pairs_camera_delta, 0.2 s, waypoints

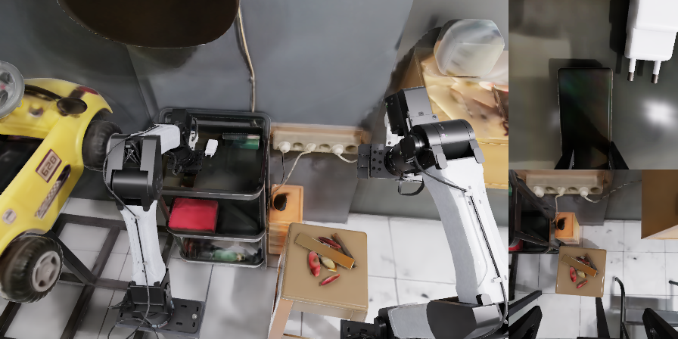R 276 -2 749, 8 15 99, 99 6 -9, 95. L -197 3 1140, 7 39 92, 99 5 -10, 29. Camera 920, -3 -61 -79

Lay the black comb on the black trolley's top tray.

L: position x=+3 y=-3 z=+3 rotation rx=+1.1 ry=+0.8 rz=-0.5 grip=-15
